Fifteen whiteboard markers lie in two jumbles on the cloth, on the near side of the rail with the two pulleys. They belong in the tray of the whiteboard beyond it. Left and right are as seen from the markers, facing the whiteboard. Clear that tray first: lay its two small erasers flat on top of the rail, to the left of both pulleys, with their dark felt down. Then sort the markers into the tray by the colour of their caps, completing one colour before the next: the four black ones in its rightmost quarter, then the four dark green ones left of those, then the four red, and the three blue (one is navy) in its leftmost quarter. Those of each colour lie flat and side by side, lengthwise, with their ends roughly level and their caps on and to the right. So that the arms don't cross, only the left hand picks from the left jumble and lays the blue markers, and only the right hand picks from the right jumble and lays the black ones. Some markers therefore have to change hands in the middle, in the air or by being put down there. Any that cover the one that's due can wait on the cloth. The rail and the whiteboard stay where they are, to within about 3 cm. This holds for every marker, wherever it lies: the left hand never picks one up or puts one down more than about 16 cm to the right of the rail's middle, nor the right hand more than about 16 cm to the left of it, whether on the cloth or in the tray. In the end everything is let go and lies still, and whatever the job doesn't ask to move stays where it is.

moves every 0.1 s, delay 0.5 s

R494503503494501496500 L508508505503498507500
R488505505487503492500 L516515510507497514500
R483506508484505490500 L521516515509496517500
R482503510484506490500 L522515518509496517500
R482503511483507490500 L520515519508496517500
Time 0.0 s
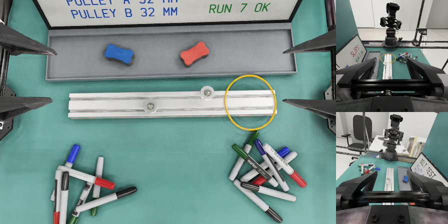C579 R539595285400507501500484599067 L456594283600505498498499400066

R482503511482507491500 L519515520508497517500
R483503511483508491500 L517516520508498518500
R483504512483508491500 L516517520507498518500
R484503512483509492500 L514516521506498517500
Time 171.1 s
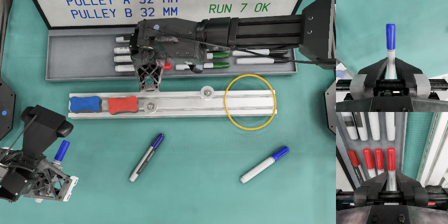C579 R486667312491599509502509400013 L436651248500600501592500461013

R505511504500502498490
R503507504
R501502505501502500490
R501500505501502500514
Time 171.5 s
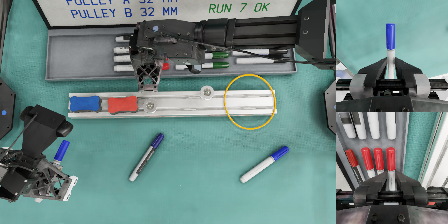C579 R485667313490599509502510400013 L436651248500600501592500461013

R502499504501501500511
R503495503500501500509
R503493500
R504483499
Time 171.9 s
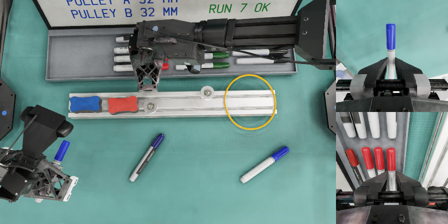C579 R485667313490599509502510400013 L436651248500600501592500461013

R504475498
R503475498
R501472499501501502511
R500473499501500502511
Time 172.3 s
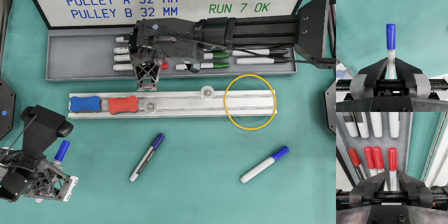C579 R485667314490599510501510401023 L436651248500600501592500461013

R500474498501500502507
R499475498
R499476497
R499477498
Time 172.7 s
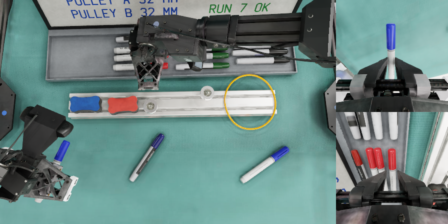C579 R486663313492599509501510400030 L436651248500600501592500461013

R499477497
R499478498
R499481498
R499483498
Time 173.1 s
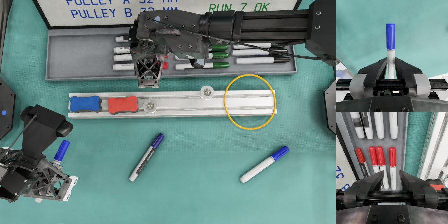C579 R487659313492599510500510400034 L436651248500600501592500461013

R499485498
R499486498
R498487499
R499487499
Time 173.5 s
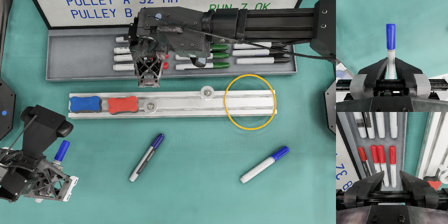C579 R487657313492599510500510400034 L436651248500600501592500461013

R499490499
R499494499
R500498500
hold
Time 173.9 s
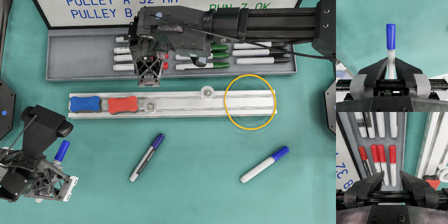C579 R487655313491599510500510400034 L436651248500600501592500461013

hold
hold
hold
hold
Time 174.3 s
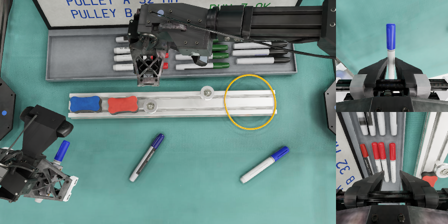C579 R486653312490599510501510401034 L436651248500600501592500461013

R503499497500493500512 L501492513501506501490
R507497494499486499512 L502483526502513502490
R507498494499487499507 L503485525502511501490
R509500492499487499500 L504488529502510501490
R511501491499485499500 L504490534502512502490
R511500492499485499500 L503491535502511502490
R512501490499485498500 L503494537502511502490
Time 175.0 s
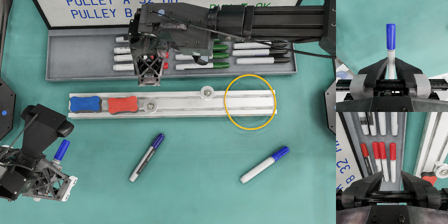C579 R487652312489599509510510401045 L436648252499600502588502453013

R513502488499484498500 L502497540503513502490
R512502489499486498500 L501500537503512502490
R512502488499485499500 L499502539503512503490
R513503488500484499500 L499503540503513503490
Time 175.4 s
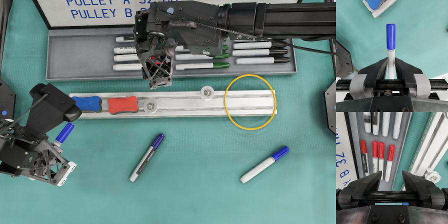C579 R490650309487599506526509404045 L437644263498600504580504440013

R512503489500485499500 L499503538503511503490
R513504489499485498500 L499503539503512503490
R513504488499484498500 L499503540503514503490
R512504490499486498500 L499503537503512502490
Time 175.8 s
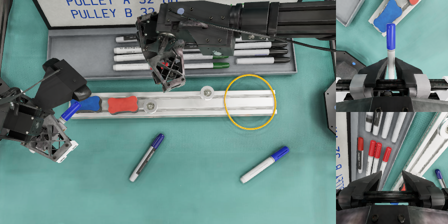C579 R494650306487599503543509410045 L438643275497600507568507427013

R513504489500485498500 L499503538503512502490
R513504487500483498500 L500504540503513502490
R513505488499485498500 L500503537503511502490
R513506488499485498500 L501504538503511502490
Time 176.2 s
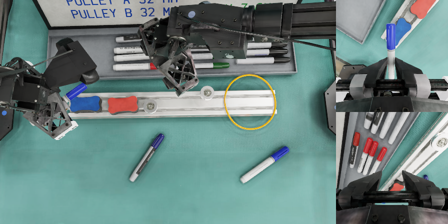C579 R497649304487599501557508418045 L439643287496599510557511418013

R514506489499484498500 L502504539503513502490
R512506489500486498500 L504503537503512501490
R512505488500485498500 L504507537503512500490
R514506488500484498500 L505511539503514500490
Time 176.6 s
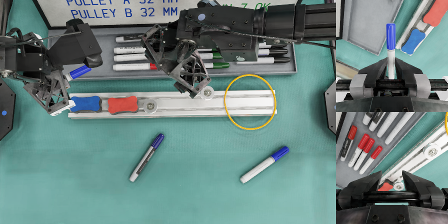C579 R501648300488599498571508430045 L439643299496599514543514411013

R513507490500485497500 L504512535502512500490
R514506489500484498500 L503521530502512500490
R515506487500482497500 L502529525503515501490
R513506489499486497500 L500527517502512501490
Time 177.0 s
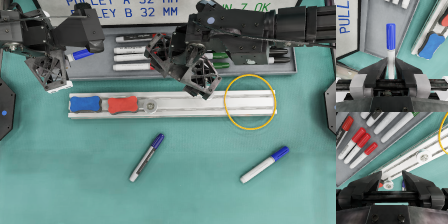C579 R505648297489599496584507446045 L439644313498598518525518405013

R514507488499485498500 L496529510501508502490
R516507487500482498500 L494532506500505502490
R518507485500479497500 L493530504499502502490
R518506484500477497500 L493525502
